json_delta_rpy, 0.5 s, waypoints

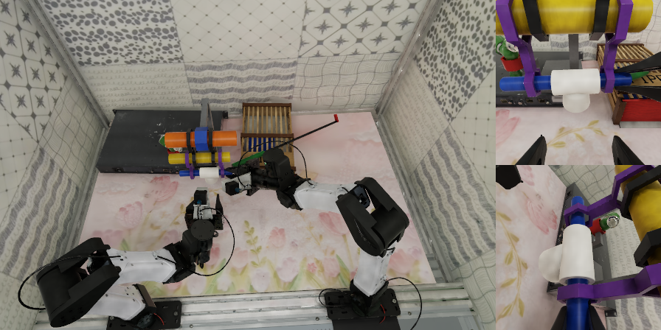R 371 51 149, 44 84 -32, 59 0 81, 19. L 288 118 143, 98 -7 -18, -7 -100 0, 56. Camera -138 5 928, 57 -1 -82, -5 -100 -2

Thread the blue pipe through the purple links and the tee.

{"right": {"position": {"x": 0.1, "y": 0.1, "z": -0.6}, "rotation": {"roll": 0.1, "pitch": -0.6, "yaw": 0.0}, "grip": 0.34}, "left": {"position": {"x": 0.0, "y": -0.5, "z": -1.3}, "rotation": {"roll": 0.2, "pitch": 0.2, "yaw": -0.1}}}
